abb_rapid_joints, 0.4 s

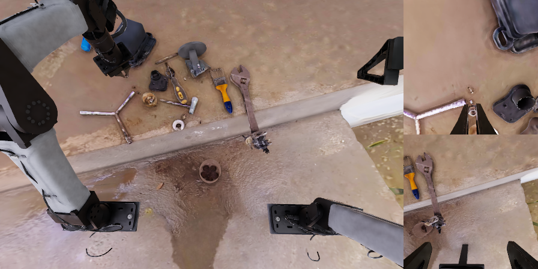R joints -13 77 98 -84 -6 -11, 273 -345 531, 45 1 -89, -1 -100 -1, 90. L joints -4 123 106 -63 -4 -43, 458 283 315, 18 6 -98, 63 -77 6, 10. Camera 44 2 786, 37 1 -93, 2 -100 -1
T_ROB_R: MoveAbsJ [-13.1,77.3,97.8,-84.5,-6.4,-11.3], vmax, fine, tool0;
T_ROB_R: g_MoveTo 90.2;
T_ROB_L: MoveAbsJ [-3.8,122.9,105.7,-62.6,-4.4,-42.9], vmax, fine, tool0;
T_ROB_L: g_MoveTo 10.5;

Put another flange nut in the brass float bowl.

T_ROB_R: g_MoveTo 90.8;
T_ROB_L: MoveAbsJ [-15.8,113.4,91.9,-62.3,-5.7,-63.1], vmax, fine, tool0;
T_ROB_L: g_MoveTo 7.3;
